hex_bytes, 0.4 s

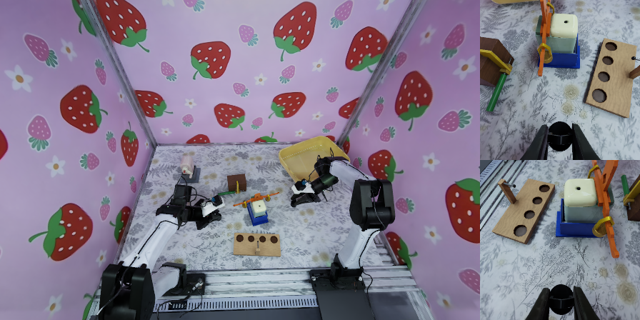R 246 789 426, -72 65 -24, -29 3 96, 23. L -94 779 353, 70 66 26, 32 4 -95, 22. Camera 911, 0 77 64, 100 0 0

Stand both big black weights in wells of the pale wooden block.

9D13C3A0381679B7D0DD18B4AFCA0E76B750859DFA
